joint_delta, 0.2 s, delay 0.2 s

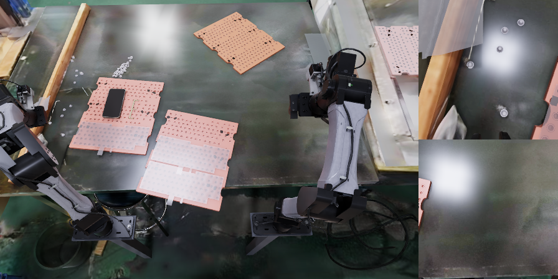R joints -13 76 99 -85 -5 -12, 273 -358 307, 47 -1 -88, -1 -100 0, 92. L joints 39 105 84 -38 13 21, 379 576 130, 52 15 -84, 25 -97 -2, 15. Camera -194 -45 932, 51 -2 -86, -2 -100 1

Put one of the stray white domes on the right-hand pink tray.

L526587515553521520499
